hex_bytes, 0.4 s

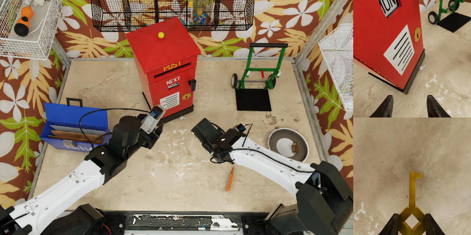R 135 788 278, 10 92 38, 62 25 -75, 33. L -82 676 327, 44 50 75, 77 22 -60, 45. Camera 855, -1 89 45, 100 2 0

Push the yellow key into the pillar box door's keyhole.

7D3670871B96517813B6B800800800800800800831
